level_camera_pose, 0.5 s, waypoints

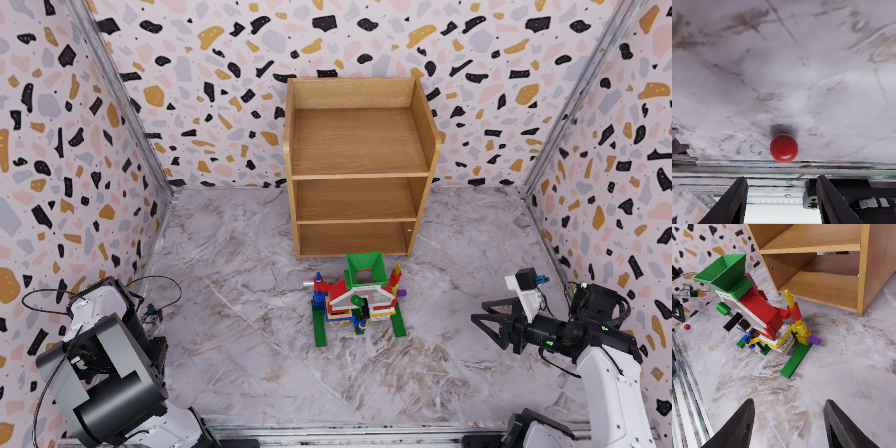R 307 694 353, -74 41 54, 67 34 66, 49. L -379 826 267, 1 97 -25, 100 1 7, 48. Camera 883, 1 77 64, 100 -2 0
R577674338426541554567534566049 L405707317501597475600501507048

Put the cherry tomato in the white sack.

R577673338426541554567534566050 L404709316499597476600502506048
